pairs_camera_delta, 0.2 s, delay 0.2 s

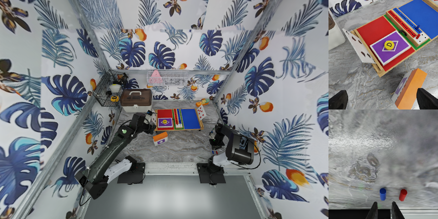R 430 338 838, 1 83 56, 100 -2 1, 19. L -103 108 721, 37 -6 93, 86 40 -32, 89. Camera 899, 1 -63 -78

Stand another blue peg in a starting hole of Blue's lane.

R: position x=-3 y=+7 z=-13 rotation rx=-3.3 ry=-1.0 rz=+0.0 grip=+1 | L: position x=+0 y=+0 z=+0 rotation rx=-0.1 ry=+0.0 rz=+0.1 grip=+1
